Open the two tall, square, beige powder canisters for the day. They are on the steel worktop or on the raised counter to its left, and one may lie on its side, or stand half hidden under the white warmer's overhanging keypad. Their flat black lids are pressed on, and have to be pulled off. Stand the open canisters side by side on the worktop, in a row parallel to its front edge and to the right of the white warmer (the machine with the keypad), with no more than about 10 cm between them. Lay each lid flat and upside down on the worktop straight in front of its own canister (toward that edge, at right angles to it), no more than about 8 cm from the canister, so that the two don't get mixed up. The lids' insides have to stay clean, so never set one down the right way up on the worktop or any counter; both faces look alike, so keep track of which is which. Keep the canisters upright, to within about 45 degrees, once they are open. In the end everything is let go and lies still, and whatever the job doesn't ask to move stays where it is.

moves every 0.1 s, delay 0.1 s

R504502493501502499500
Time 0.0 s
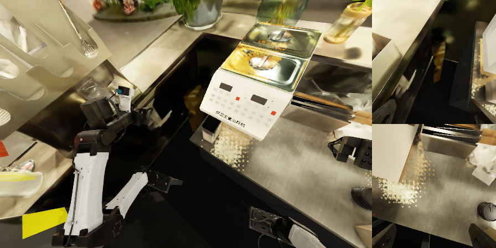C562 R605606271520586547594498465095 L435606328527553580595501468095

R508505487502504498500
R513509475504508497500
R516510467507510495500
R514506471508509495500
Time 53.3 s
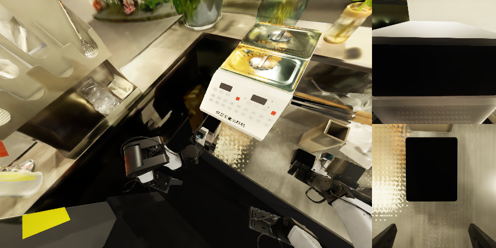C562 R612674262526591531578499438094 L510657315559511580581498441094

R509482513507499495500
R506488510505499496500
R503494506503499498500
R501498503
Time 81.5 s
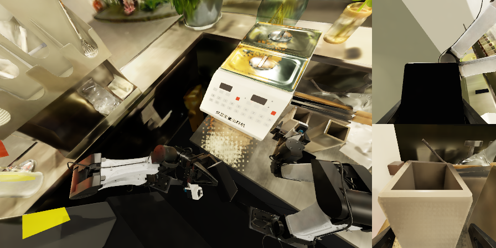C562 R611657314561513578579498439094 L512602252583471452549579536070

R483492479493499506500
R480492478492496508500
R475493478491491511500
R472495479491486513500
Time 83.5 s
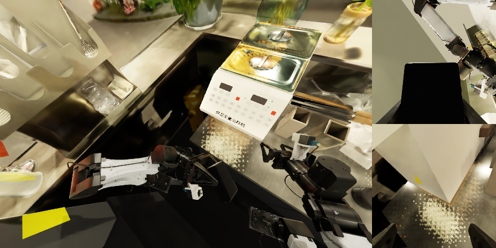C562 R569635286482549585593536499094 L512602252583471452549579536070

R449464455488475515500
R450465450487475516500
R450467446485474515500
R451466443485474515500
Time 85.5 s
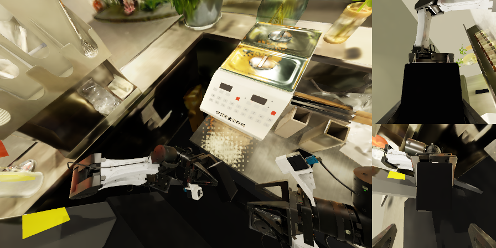C562 R527595243415546524552578535094 L512602252583471452549579536070

hold
hold
R500501497
R500501496
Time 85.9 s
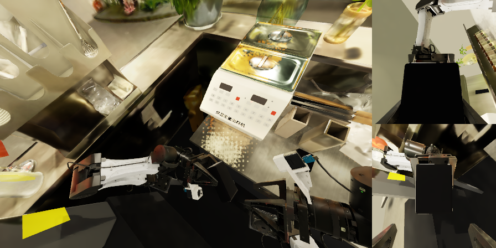C562 R527595244415546525552578534094 L512602252583471452549579536070

R500501496
hold
hold
hold
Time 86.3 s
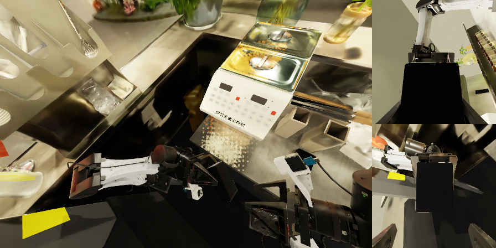C562 R527595243415546525552578535094 L512602252583471452549579536070

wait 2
R498501501501501500500
R496503501
R492505503501502501500
R490505506501504501500
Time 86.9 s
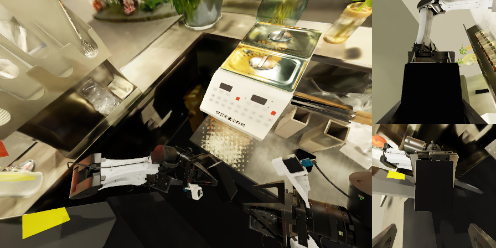C562 R525596242415546524552578536094 L512602252583471452549579536070

R487506509502505502500
R485505512503506502500
R484504515503506502500
R484503516503507502500
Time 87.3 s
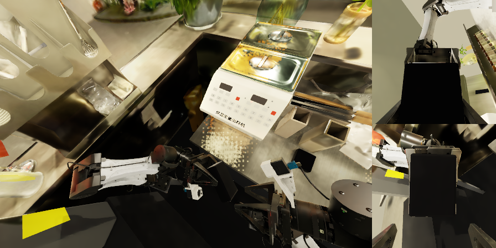C562 R521601241414546524552578536094 L512602252583471452549579536070

R484502518503506502500
R484502517502506502500
R486499516502505502500
R488500514502505502500
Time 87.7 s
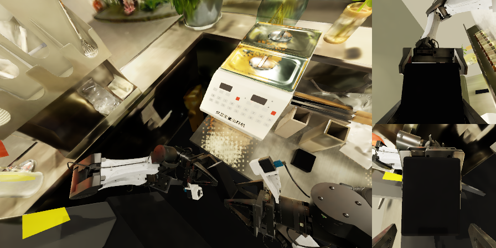C562 R515603244415545526552578536094 L512602252583471452549579536070

R493499512502504501500
R497498509502503501500
R499496508501503501460
R499496506501502501460
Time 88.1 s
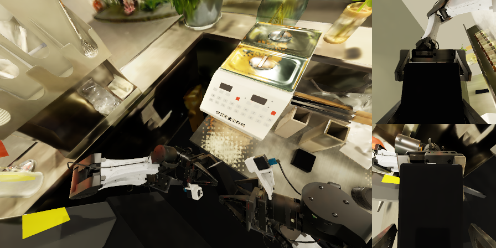C562 R514604245415545528552578535085 L512602252583471452549579536070

R499497506501502501460
R499498506501502500460
R499498505501502500460
R499498505501502501460
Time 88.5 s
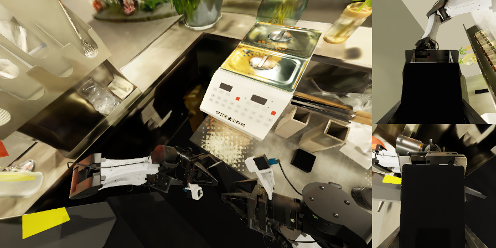C562 R513604245415544528552578535070 L512602252583471452549579536070

R499498505 L500500500501500499526
R499498505 L500500500501500499526
R499498504 L500500500501500499523
hold
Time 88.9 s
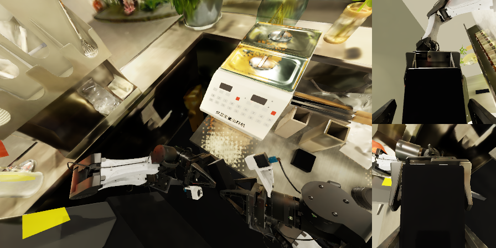C562 R513603248416544531553578534070 L512602252582470452550579536094

R501500495
R501500494 L501502501
R508498493 L495504504
R513495491 L489507508
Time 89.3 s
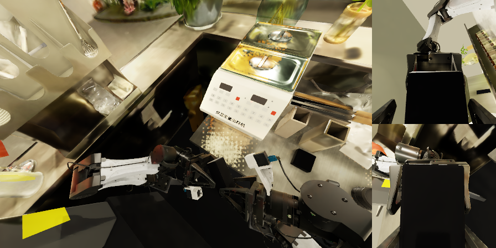C562 R513603248415543531553578534070 L512601252582470451551578537094

R521503495498501496490 L480511513
R526508499498505493490 L472515514
R527518505497509489490 L472512510
R527526508497512487490 L476508505498503501500
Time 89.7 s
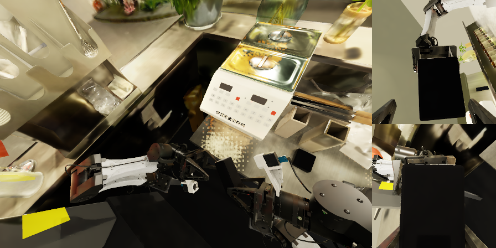C562 R519604249419546535557577531070 L507604258583470454549578539094

R522525509497511488490 L483505500498503501500
R525530512497513487490 L487506499498503502500
R527535515496514486490 L490505499498502502500
R526533514496513487490 L492506500498502502500
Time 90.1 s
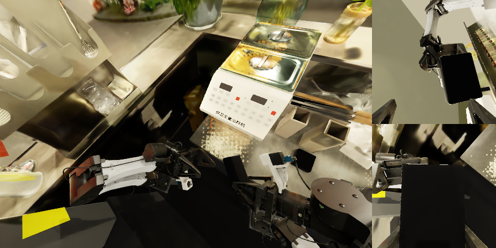C562 R525611252428555543567571521070 L502604259582470452551577539094

R528534514496513486490 L495506499497501502500
R530534514496514486490 L496507499497501503500
R529533513496513487490 L498508500496500504500
R531534513496513486490 L499508501496500504500
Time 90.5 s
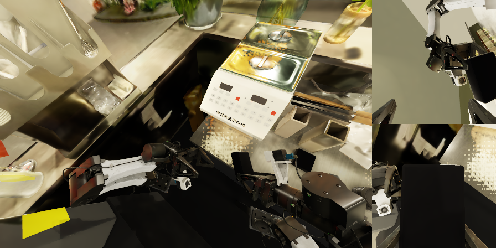C562 R533620257442564550577563509070 L501604259582469451552576539094

R532533514496513486490 L499506501497500503500
R532533514496513486490 L500504502498500502500
R533533516495513486490 L501503501
R534532518496513486490 L501502501
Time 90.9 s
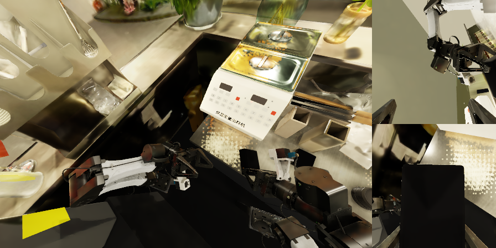C562 R543631262459573554585552493070 L501606259582470452550578537094

R535531520496513487490
R535531521496512487490
R535529522496511487490
R535528522497510487490
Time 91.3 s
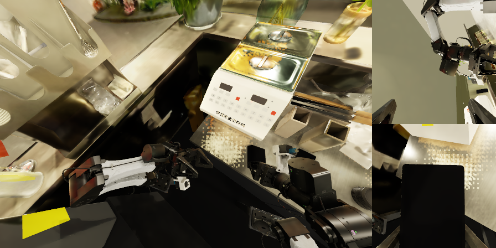C562 R553641268476580555588541478070 L501606259582470452550578537094

R526520516498507490490
R526519516498507490490
R529520517498508490490
R535525520496510489490
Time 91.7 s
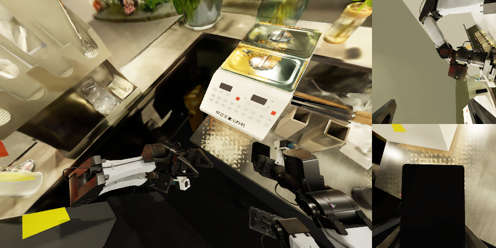C562 R559648273487584553589533470070 L501606259582470452550579536094

R528521514496507490490
R528520514497507490490
R530520515497507490490
R536526517496510489490
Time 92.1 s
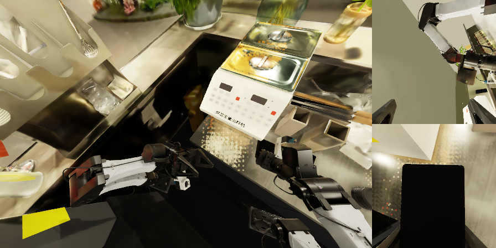C562 R569655279500586550588524460070 L501606259582470452550579536094

R529521512496508491490
R529520511496507490490
R532520513497508490490
R538526515495510489490
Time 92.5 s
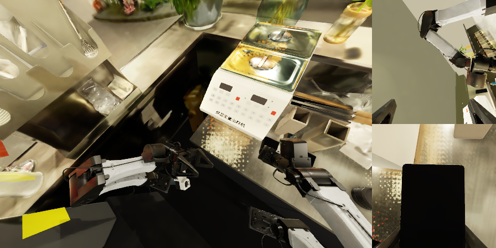C562 R576662283509588547586516452070 L501606259582470452550579536094

R530520510496508491490
R529519510497507491490
R528517510498507491490
R530521509496508491490
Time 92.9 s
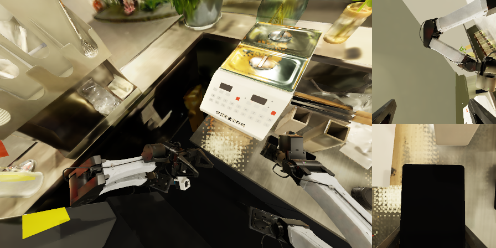C562 R584669287520588542583508445070 L501606259582470452550579536094

R525522506496506492490
R519518505497504493490
R515515504499503495490
R512513501498503496490
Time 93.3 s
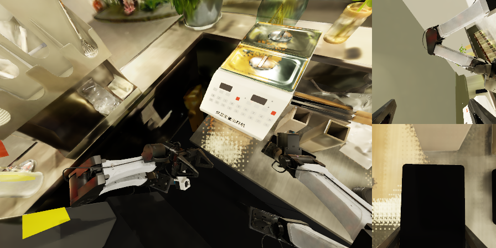C562 R590675290527588539580502440070 L501606259582470452550579536094

R509514497498502497490
R507513495497502497490
R506514494497501498490
R506513494496501498490
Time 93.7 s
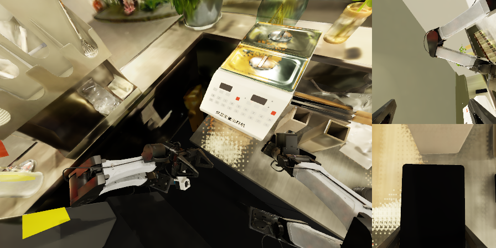C562 R591679291529587540580502440070 L501606259582470452550579536094

R505513494496501498490
R505514493496501498490
R505512493496501498490
R505510492496501499490
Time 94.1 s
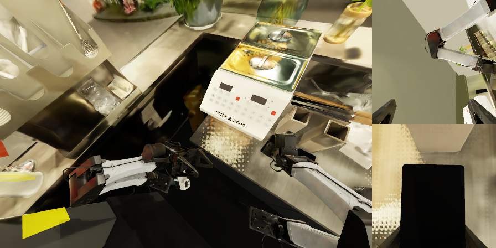C562 R591681291529587540580501439070 L501606259582470452550579536094

R505507493496501499490
R505507493496501499490
R504507492496501499490
R504507492496501499490
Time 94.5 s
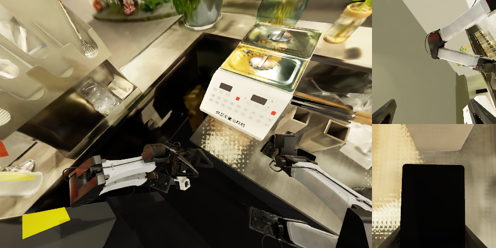C562 R592681292529587540579502439070 L501606259582470452550579536094

R504506493496501499490
R503504495497500499490
R502504495497500499490
R501504496
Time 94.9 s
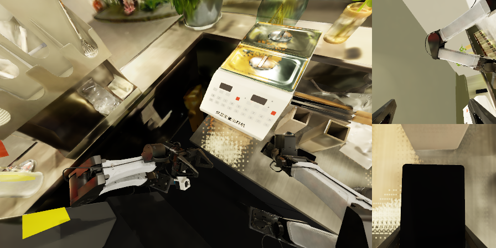C562 R592682291530587539579500439070 L501606259582470452550579536094

R500503496
R499503496
R499503496
R499503496
R499503497
R499502497
R499502498
R499502498
R499502498
R499502498
R499502498
R499502498
R499502498
R499502498
R499502498
R499502498
R499502498499500501526
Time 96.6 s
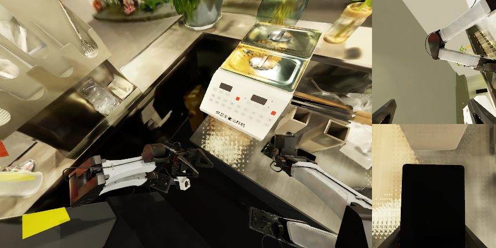C562 R593682291531587539579499439070 L501606259582470452550579536094

R499502498499500501526
R499501498499500501523
R500500500500500500500
R500500500
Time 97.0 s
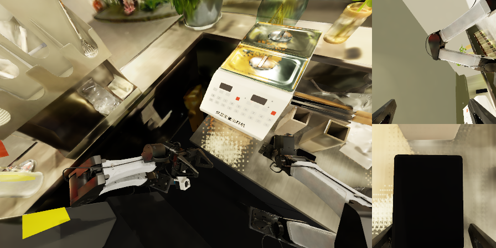C562 R593684289530589535579497438093 L501606259582470452550579536094

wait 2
R498494499
R497488497
R494479494
R493469492502499499500
R490455494505499499500
R488442501509499498500
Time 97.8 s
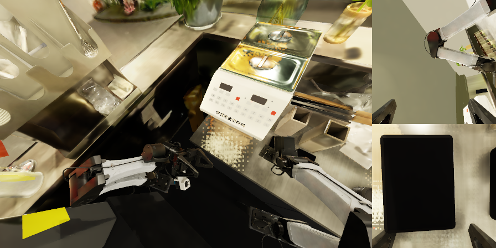C562 R591681282529592527579493439094 L501606259582470452550579536094

R489437504511500498500
R491437506512501497500
R493445505511501497500
R494452504510501498500
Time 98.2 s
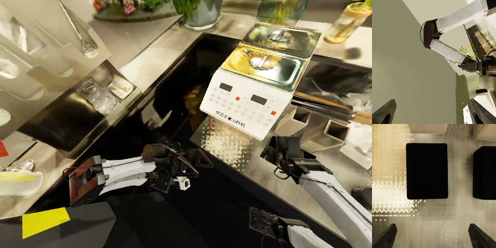C562 R587669280529591530579495440094 L501606259582470452550579536094

R496460507510501498500
R498465510510501498500
R499470513511501498500
R500473516512501498500
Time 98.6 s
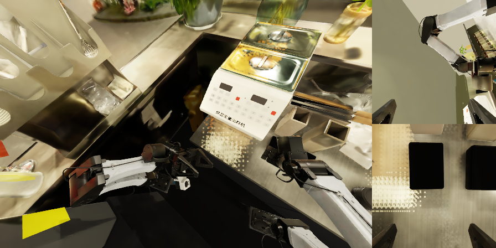C562 R586664277530591528579493439094 L501606259582470452550579536094

R500473518513500498500
R500473520514500498500
R500473521514500498500
R500473521514500498500
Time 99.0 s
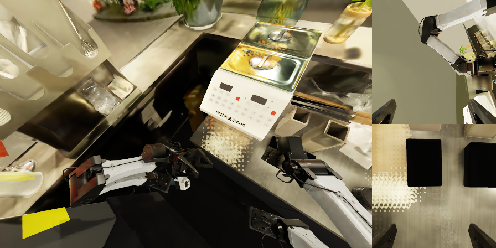C562 R585663276530591527579492439094 L501606259582470452550579536094

R501476519513500499500
R501484514510500499500
R501493508505500500500
R500499504
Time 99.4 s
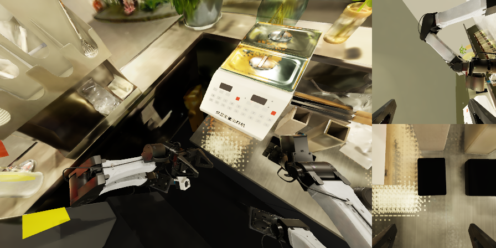C562 R585657280531587537579498439094 L501606259582470452550579536094

hold
hold
hold
hold
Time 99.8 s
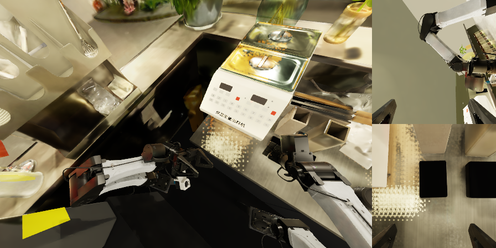C562 R586657281531587538579499439094 L501606259582470452550579536094

hold
hold
hold
hold
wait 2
